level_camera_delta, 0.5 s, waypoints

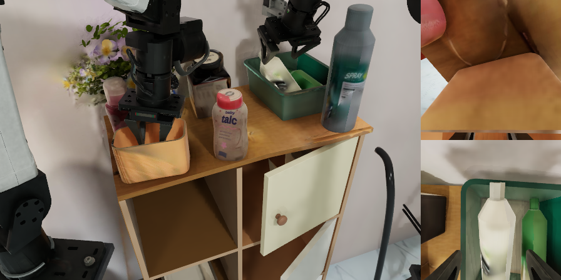R 139 314 722, -20 90 38, 93 5 37, 73. L -128 367 490, -16 98 -8, 98 15 -9, 33. Camera 428, -4 60 80, 100 6 0

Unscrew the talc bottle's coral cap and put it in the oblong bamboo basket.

R450462425513473525513 L517425504501502497499
